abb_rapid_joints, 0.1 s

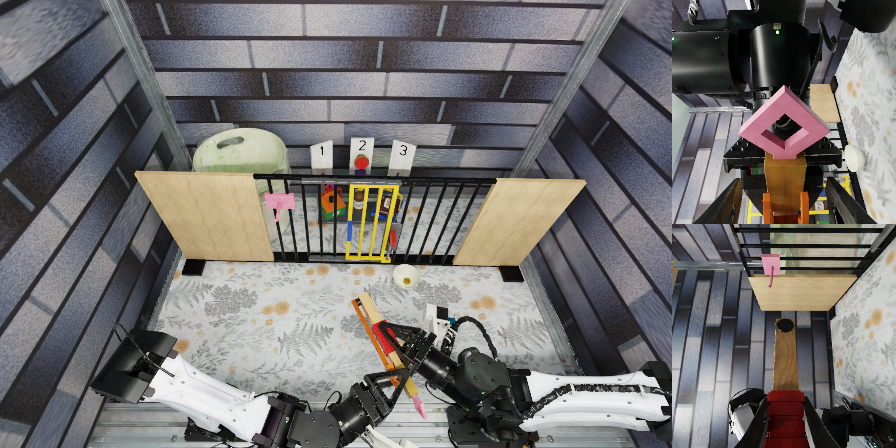R joints 84 39 19 20 33 89, 124 -34 254, 63 78 0, 0 -1 -100, 23. L joints -107 66 31 34 -50 90, 30 -52 255, 55 -84 -2, 0 2 -100, 59. Camera -128 70 886, 64 -1 -77, 0 -100 1
T_ROB_R: MoveAbsJ [84.2,39.2,19.4,20.0,32.5,88.8], vmax, fine, tool0;
T_ROB_R: g_MoveTo 23.0;
T_ROB_L: MoveAbsJ [-106.6,66.4,30.8,34.4,-49.9,89.5], vmax, fine, tool0;
T_ROB_L: g_MoveTo 59.4;

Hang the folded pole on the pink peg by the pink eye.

T_ROB_R: g_MoveTo 0.0;
T_ROB_L: MoveAbsJ [-106.5,66.9,30.6,35.2,-49.3,89.9], vmax, fine, tool0;
T_ROB_L: g_MoveTo 60.3;
